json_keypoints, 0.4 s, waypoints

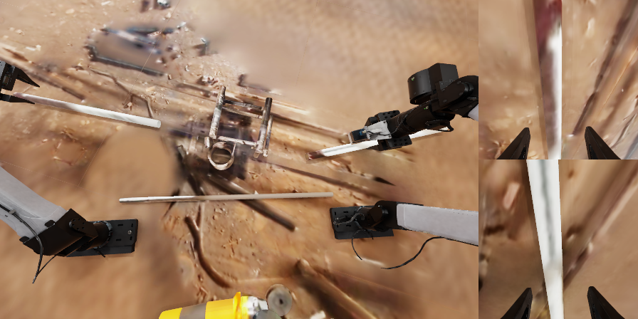R 246 -439 68, 4 0 -100, 99 12 4, 58. L 446 651 67, 15 -6 -99, 95 -25 16, 57. Camera 76 8 554, 24 -5 -97, -5 -100 3
{"right": {"points": [241.6, -438.6, 188.2, 207.8, -443.9, 66.7, 285.0, -434.5, 69.8]}, "left": {"points": [427.8, 657.8, 185.4, 482.8, 641.0, 73.3, 409.8, 660.2, 60.7]}}

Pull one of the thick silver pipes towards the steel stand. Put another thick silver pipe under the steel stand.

{"right": {"points": [237.3, -436.1, 181.5, 198.8, -442.5, 61.7, 274.2, -430.3, 61.2]}, "left": {"points": [429.2, 658.2, 179.5, 482.0, 642.5, 66.4, 409.2, 660.8, 55.3]}}
